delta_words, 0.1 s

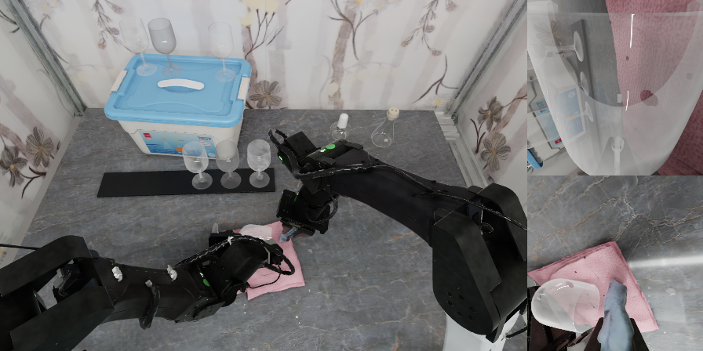R 54 644 312, -27 96 -5, 94 24 -25, 21. L -83 678 316, -2 56 83, -2 83 -56, 7. Camera 712, -1 81 58, 100 1 0

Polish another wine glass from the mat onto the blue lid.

R right 4 down 16 near 8 tipnear 3 tipright 2 close 21 L left 18 down 16 near 54 tipnear 3 cw 6 tipleft 8 close 7
